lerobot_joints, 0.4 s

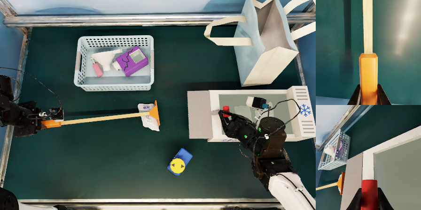R joints 4 74 25 15 -24 35, 342 -220 106, 74 44 -50, 0 -75 -66, 20. L joints 21 103 82 -69 8 102, 314 396 107, 3 -13 -99, -99 -14 -1, 22. Camera 150 -1 853, 29 1 -96, 0 -100 -1
{"right_j1.pos": 3.8, "right_j2.pos": 73.7, "right_j3.pos": 25.0, "right_j4.pos": 15.4, "right_j5.pos": -24.4, "right_j6.pos": 35.4, "right_grip.pos": 22, "left_j1.pos": 20.8, "left_j2.pos": 103.4, "left_j3.pos": 81.8, "left_j4.pos": -69.1, "left_j5.pos": 8.0, "left_j6.pos": 101.6, "left_grip.pos": 24}

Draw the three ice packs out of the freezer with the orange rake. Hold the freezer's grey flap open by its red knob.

{"right_j1.pos": 2.4, "right_j2.pos": 73.4, "right_j3.pos": 24.6, "right_j4.pos": 17.3, "right_j5.pos": -24.3, "right_j6.pos": 37.4, "right_grip.pos": 0, "left_j1.pos": 27.4, "left_j2.pos": 97.3, "left_j3.pos": 82.0, "left_j4.pos": -76.1, "left_j5.pos": 2.1, "left_j6.pos": 103.9, "left_grip.pos": 0}
